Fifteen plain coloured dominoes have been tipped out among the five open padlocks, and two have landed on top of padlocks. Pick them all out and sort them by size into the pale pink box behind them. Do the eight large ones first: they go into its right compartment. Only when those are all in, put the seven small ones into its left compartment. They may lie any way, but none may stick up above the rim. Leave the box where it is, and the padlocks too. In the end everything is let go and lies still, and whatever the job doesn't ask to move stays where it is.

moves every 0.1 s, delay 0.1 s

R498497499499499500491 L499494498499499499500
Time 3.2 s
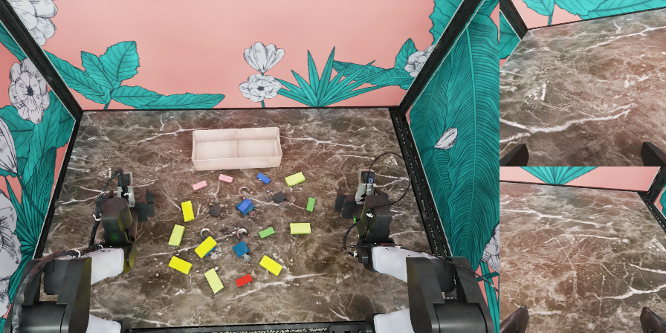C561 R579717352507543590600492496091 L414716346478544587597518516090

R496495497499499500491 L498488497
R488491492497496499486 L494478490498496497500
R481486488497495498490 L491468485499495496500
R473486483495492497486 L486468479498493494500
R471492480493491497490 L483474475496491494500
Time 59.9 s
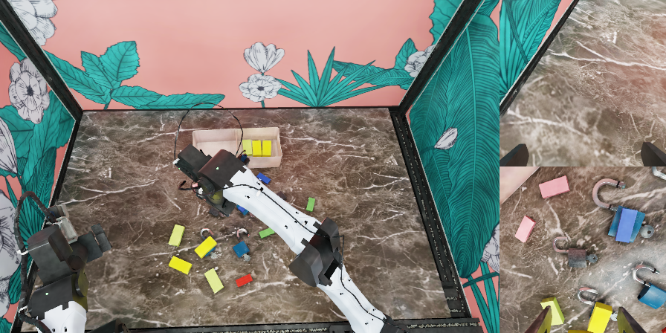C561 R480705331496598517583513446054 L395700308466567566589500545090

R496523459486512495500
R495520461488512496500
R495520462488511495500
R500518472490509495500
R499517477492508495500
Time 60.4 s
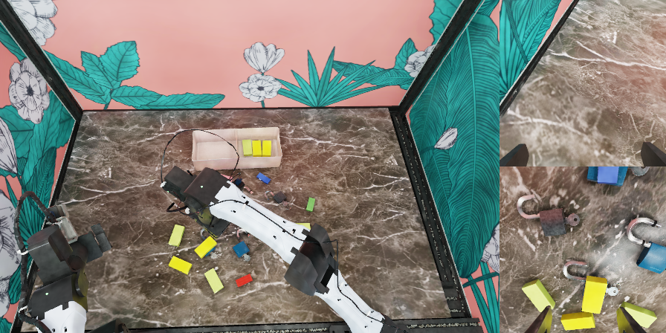C561 R475710318496600507578508437054 L395700308466567566589500545090

R500521480493507494500
R501523480493507494500
R502524481493505493500
R504525487493504493500
R506523493495504494500
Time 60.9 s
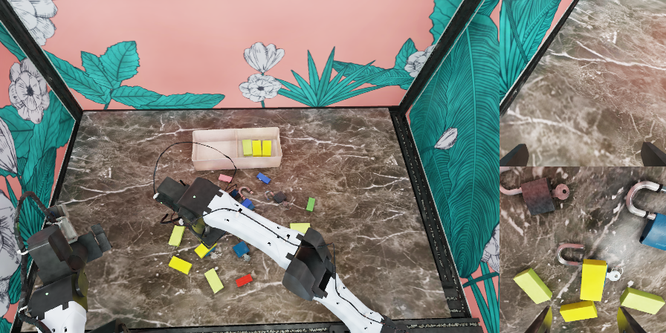C561 R472713313495600504574506433054 L395700308466567566589500545090

R507523496495503493500
R508523496495503493500
R507522497496503494500
R507520498496503494500
R508519498496503494500
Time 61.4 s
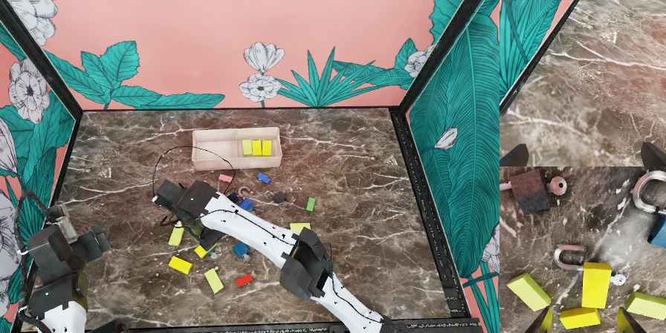C561 R471717314495600503573506432054 L395700308466567566589500545090

R510517497496502493500
R510515496496502493500
R511514496496502493500
R511514496496502493500
R511513496496502493500
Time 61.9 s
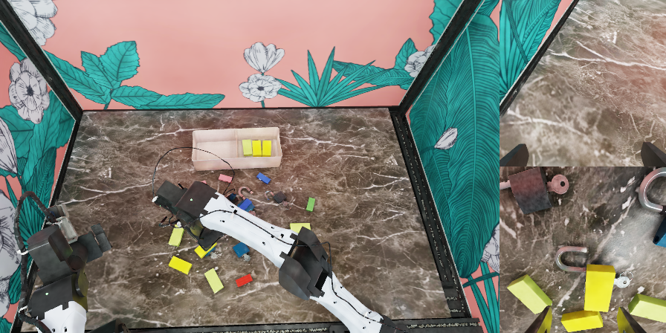C561 R470718314495600503573505432054 L395700308466567566589500545090

R511511496496502494500
R508506497497501495500
R505499498
R502498499
R502498499
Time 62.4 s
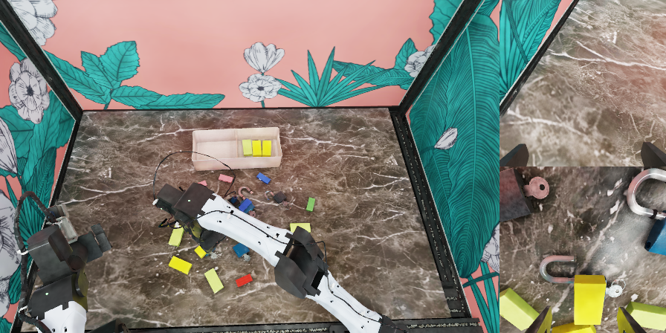C561 R473721312501600499572499431054 L395700308466567566589500545090

hold
hold
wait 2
R501504501
R502508501
R503511501
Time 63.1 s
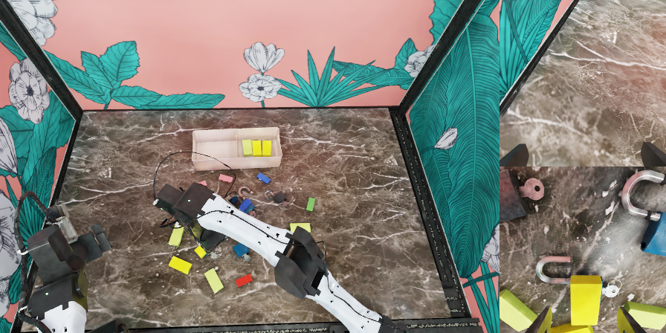C561 R474723312503600498572497431054 L395700308466567566589500545090

R502505502
R499499504503500504500
R497497505503500505500
R497495505503500505500
R496494506503500505500
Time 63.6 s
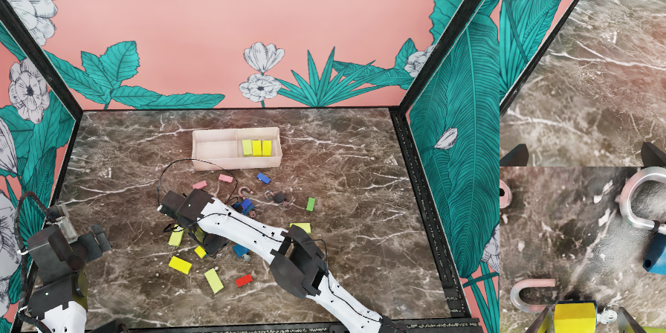C561 R475729311505600497572494431054 L395700308466567566589500545090

R497492505503500505500
R497492504503499504500
R498491503502499503500
R498491503502499503500
R499491503502499503500
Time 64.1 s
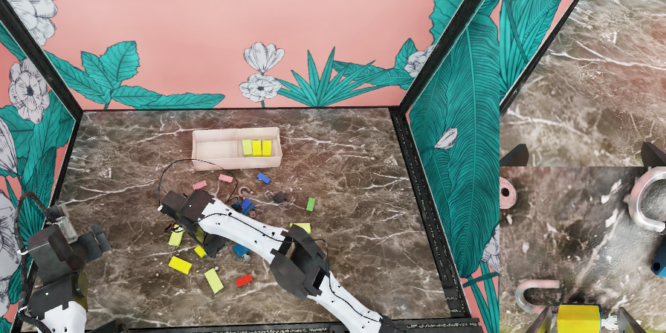C561 R474729312504600498572496431054 L395700308466567566589500545090

R499491503502499503500
R499491503502500503500
R499492502
R499494501
R500497500
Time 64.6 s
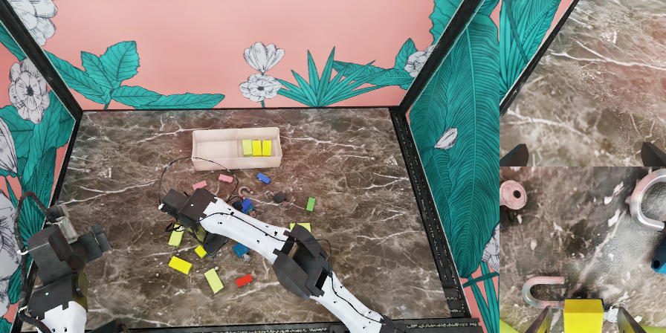C561 R474727312501600500572499431054 L395700308466567566589500545090

hold
hold
hold
hold
R500500500500500499462
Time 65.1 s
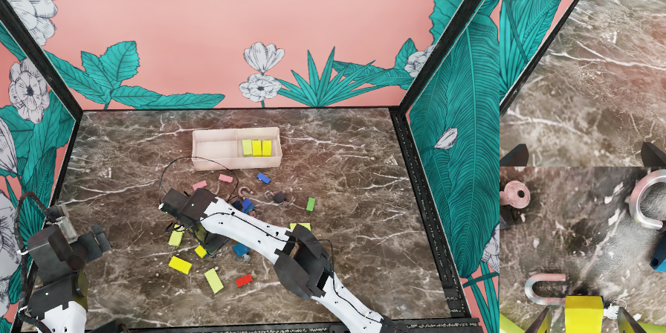C561 R474727312501600500572499431054 L395700308466567566589500545090

R500500500500500499462
R500500500500500500480
R500500500500500499489
R500501500500500499489
R500500500500500500489
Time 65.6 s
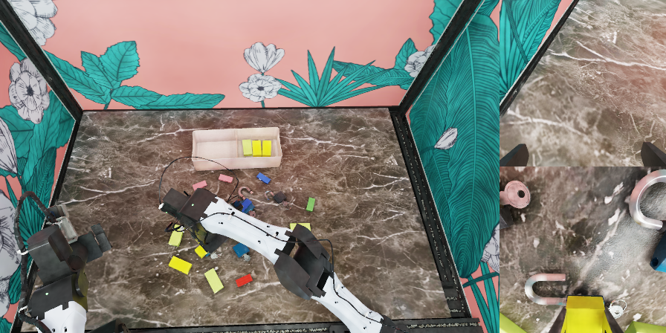C561 R474727312501600500572499431028 L395700308466567566589500545090

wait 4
R499489501501500501490
R499476501502500503490
R500461499503499504490
R502451497505498505490
R511442495508492501490
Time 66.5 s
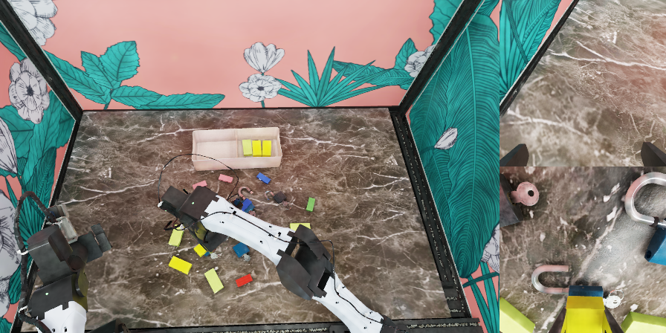C561 R474721312499600501572502431028 L395700308466567566589500545090

R521440496511487497490
R527445503514483492490
R530450509516481490490
R532459520517481488490
R534465527517481486490
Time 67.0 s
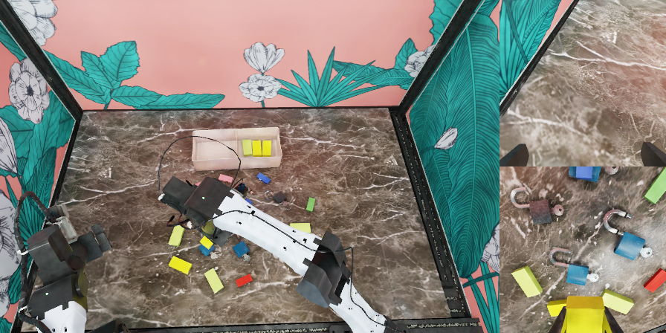C561 R481702314501599514582508443028 L395700308466567566589500545090

R533474530516480485490
R531480530515480485490
R530483531514481485490
R526485532514481486490
R522485535515481487490
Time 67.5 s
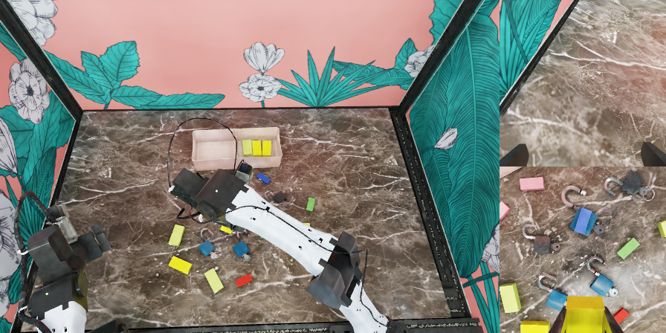C561 R493694323512594532595499468028 L395700308466567566589500545090

R519485537516481488490
R516484539517481490490
R514484541517481491490
R513484542517482492490
R511485544517483492490
